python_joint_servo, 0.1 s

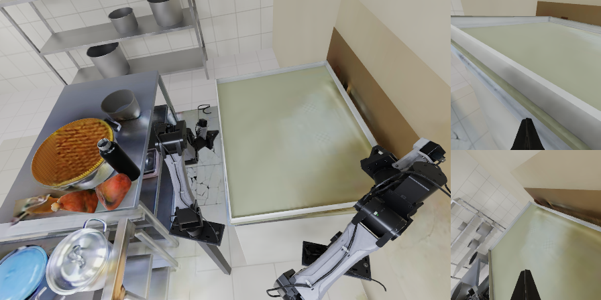R joints -41 29 53 -40 -41 32, 215 -283 699, 98 3 -21, -12 -73 -67, 0. L joints 20 130 49 65 49 7, 474 294 382, 84 -49 -21, -48 -87 10, 0. Camera -220 -49 1243, 55 25 -80, 24 -96 -14
right.servo_j([-0.720, 0.508, 0.933, -0.699, -0.720, 0.561])
right.gripper.move(0.000)
left.servo_j([0.354, 2.267, 0.849, 1.127, 0.854, 0.125])
left.gripper.move(0.000)

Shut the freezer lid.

right.servo_j([-0.734, 0.511, 0.938, -0.691, -0.744, 0.556])
left.servo_j([0.445, 2.174, 0.813, 0.979, 0.939, 0.173])
